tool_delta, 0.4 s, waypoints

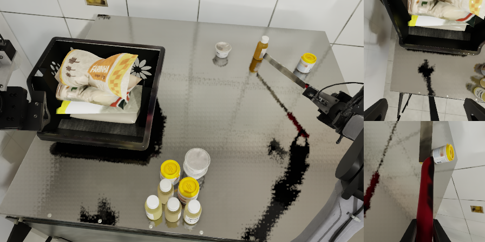R 502 608 527, 18 52 84, 45 -80 40, 19. L -285 394 280, -2 90 44, 100 1 2, 92. Camera 702, 4 81 58, 100 -5 0

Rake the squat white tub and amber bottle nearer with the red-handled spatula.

R523505508501503499481
